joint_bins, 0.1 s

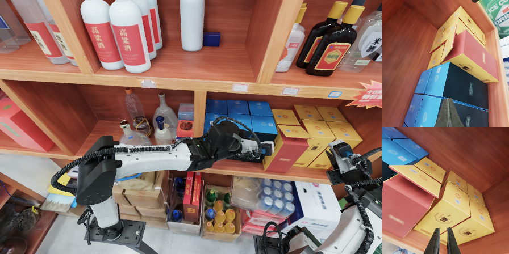R joints -53 43 36 -15 -55 -54, 251 -415 272, 97 7 -22, 18 -81 55, 9. L joints -62 102 77 11 -6 51, 278 -171 276, 54 -80 -25, -62 -18 -77, 0. Camera -107 12 734, 68 7 -73, 11 -99 0

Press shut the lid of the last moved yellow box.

156 127 133 130 154 123 0 132 108 110 126 126 124 2
